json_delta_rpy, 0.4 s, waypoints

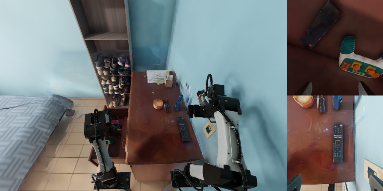R 270 -274 305, 45 1 -89, -3 -100 -2, 94. L 341 342 -77, 4 16 -99, -94 -32 -9, 65. Camera -96 43 839, 70 -1 -72, -2 -100 0

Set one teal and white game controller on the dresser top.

{"left": {"position": {"x": -18.3, "y": -3.0, "z": -41.0}, "rotation": {"roll": 0.3, "pitch": 4.3, "yaw": -4.1}, "grip": 0.68}}
